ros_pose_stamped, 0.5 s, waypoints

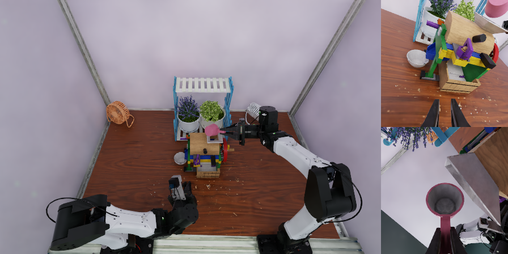R 374 -76 257, 15 97 -17, -63 -4 -78, 12. L 202 72 119, 94 -22 -27, -10 -92 37, 16. Camera -115 58 882, 64 0 -77, 0 -100 0
right_pose: {position: {x: 0.3737, y: -0.0764, z: 0.2573}, orientation: {x: -0.702, y: 0.304, z: 0.162, w: 0.624}}
right_gripper: {position: 0.0117}
left_pose: {position: {x: 0.2022, y: 0.0717, z: 0.1192}, orientation: {x: 0.795, y: 0.068, z: 0.573, w: 0.186}}
left_gripper: {position: 0.0155}

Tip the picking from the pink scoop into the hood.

right_pose: {position: {x: 0.3735, y: -0.0764, z: 0.2580}, orientation: {x: -0.702, y: 0.304, z: 0.160, w: 0.623}}
right_gripper: {position: 0.0000}
left_pose: {position: {x: 0.2022, y: 0.0717, z: 0.1192}, orientation: {x: 0.795, y: 0.068, z: 0.573, w: 0.187}}
left_gripper: {position: 0.0147}
